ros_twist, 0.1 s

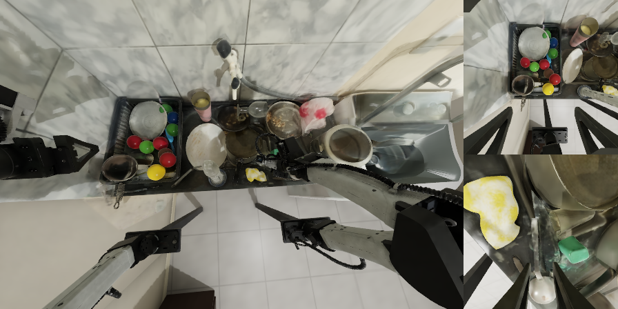R 279 -224 50, 19 3 -98, 94 -31 17, 33. L 281 355 380, 47 -1 -89, 0 -100 1, 94. Camera 172 10 666, 27 -5 -96, -6 -100 3

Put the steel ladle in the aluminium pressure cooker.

right_twist: {linear: {x: 0.000, y: 0.000, z: 0.000}, angular: {x: 0.00, y: 0.00, z: 0.00}}
right_gripper: {position: 0.032}
left_twist: {linear: {x: 0.000, y: 0.000, z: 0.000}, angular: {x: 0.00, y: 0.00, z: 0.00}}
left_gripper: {position: 0.094}
